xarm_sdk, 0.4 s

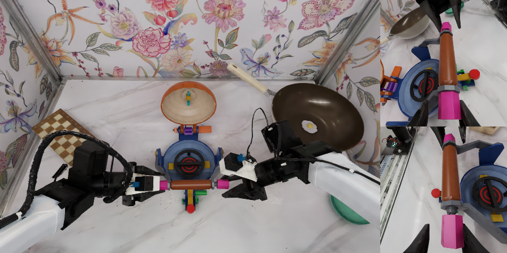R 221 -96 125, -9 79 -61, 99 4 -10, 40. L 231 79 127, 20 -88 -44, -93 -2 -37, 38. Camera 8 8 696, 58 -1 -81, 0 -100 1
right.set_servo_cartesian([220.6, -96.0, 125.2, -171.0, -52.0, 85.0])
right.set_gripper_position(358)
left.set_servo_cartesian([230.9, 79.5, 126.6, -139.5, -54.9, -123.5])
left.set_gripper_position(342)

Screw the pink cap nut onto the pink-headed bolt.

right.set_servo_cartesian([227.2, -95.2, 127.9, -200.5, -53.6, 108.5])
right.set_gripper_position(365)
left.set_servo_cartesian([223.6, 80.9, 126.5, -187.6, -62.4, -81.6])
left.set_gripper_position(352)
